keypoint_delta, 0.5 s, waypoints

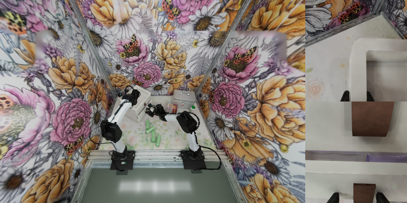R -54 789 540, -83 35 44, 47 0 88, 46. L -256 640 515, -59 68 43, 50 -11 86, 17. Camera 901, 1 76 65, 100 -1 0

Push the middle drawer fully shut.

R476497516499502500506503506 L500500500492501488506498512
